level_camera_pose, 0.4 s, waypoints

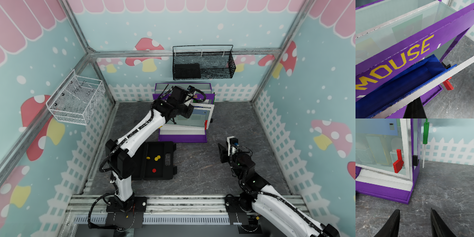R 244 715 386, -23 24 94, 97 1 24, 38. L 57 589 540, 45 64 63, 80 1 -59, 0. Camera 881, 0 78 62, 100 1 0
R561679346477524594597501524038 L514647385545564563580501441000

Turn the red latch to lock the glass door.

R561679346476524594597501524039 L515645390548559565580501441000
